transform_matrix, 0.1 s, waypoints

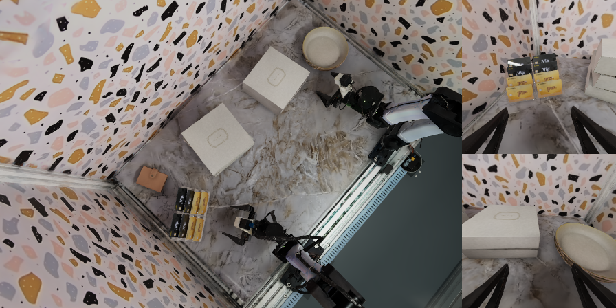R 352 -310 94, 96 -6 -26, -5 -100 7, 94. L 326 341 102, 90 38 -22, 37 -92 -8, 94. Camera 367 282 1164, 10 -13 -99, -79 -62 0
right matrix: 0.259 -0.046 0.965 0.352 0.058 -0.996 -0.064 -0.310 0.964 0.072 -0.255 0.094; gripper: 0.094
left matrix: 0.239 0.375 0.896 0.326 0.010 -0.923 0.384 0.341 0.971 -0.083 -0.224 0.102; gripper: 0.094

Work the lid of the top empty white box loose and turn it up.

right matrix: 0.259 -0.046 0.965 0.353 0.058 -0.996 -0.064 -0.298 0.964 0.072 -0.255 0.096; gripper: 0.080
left matrix: 0.244 0.336 0.910 0.330 0.003 -0.938 0.345 0.338 0.970 -0.082 -0.230 0.104; gripper: 0.080
